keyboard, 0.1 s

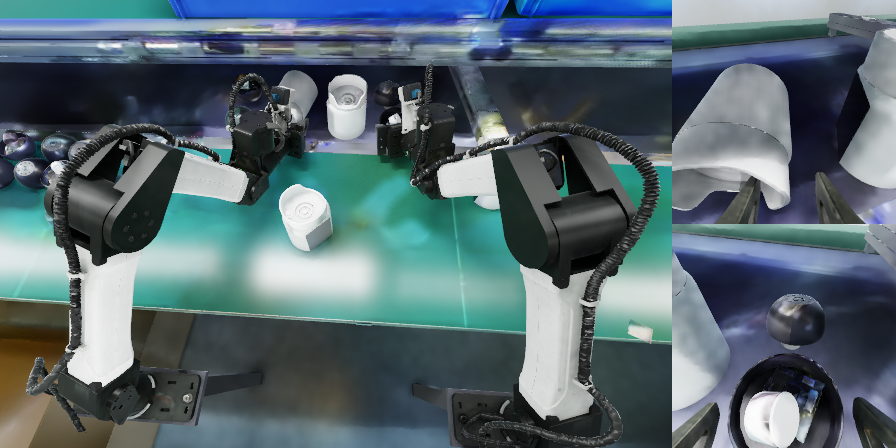R 126 563 516, -23 39 89, 97 -1 25, 93. L -108 553 522, 34 28 90, 93 0 -36, 39. Camera 601, -3 91 42, 100 3 0

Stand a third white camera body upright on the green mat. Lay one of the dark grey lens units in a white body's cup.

R> a1 f2 w4 L> d2 f1 w4 x2
